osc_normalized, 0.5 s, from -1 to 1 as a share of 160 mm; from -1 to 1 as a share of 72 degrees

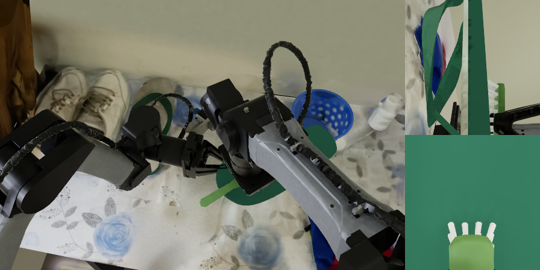R 320 -110 131, 20 -11 -97, -77 -63 -8, 25. L 347 -68 105, -10 -99 -2, -9 -1 100, 10. Camera -8 -74 799, 51 9 -85, 16 -99 0

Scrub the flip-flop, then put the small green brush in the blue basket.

[-0.106, 0.139, -0.006, -0.002, -0.005, 0.005, 1.00, 0.007, 0.000, 0.006, 0.000, 0.010, 0.003, 1.00]
